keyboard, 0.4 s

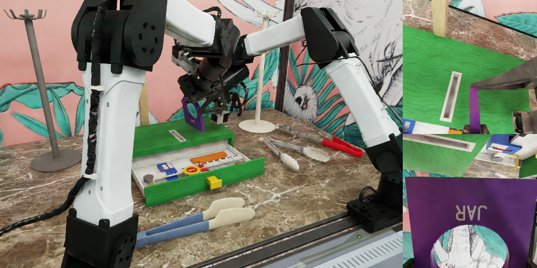R -19 238 778, -74 42 -53, 61 7 -79, 80. L -28 209 762, -34 63 70, 77 -23 59, 8. Camera 410, 0 38 92, 100 0 0

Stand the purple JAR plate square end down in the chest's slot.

R> d3 f2 w4 i1 z13 L> f1 x8
